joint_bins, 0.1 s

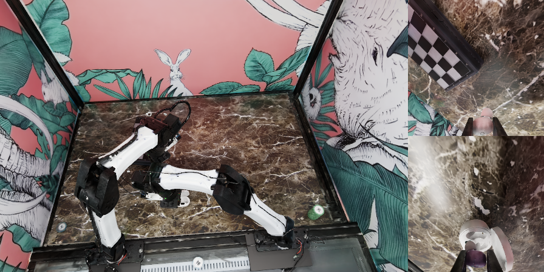R joints 69 134 115 -80 8 -12, 170 79 54, 7 -19 -98, 99 -13 10, 19. L joints -33 106 89 -73 -23 17, 321 165 137, 20 32 -93, -75 -56 -35, 19. Camera -166 -9 986, 56 -4 -83, -7 -100 -1

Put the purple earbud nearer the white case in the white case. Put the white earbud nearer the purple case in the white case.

128 128 129 128 128 128 40 128 128 128 128 128 128 40
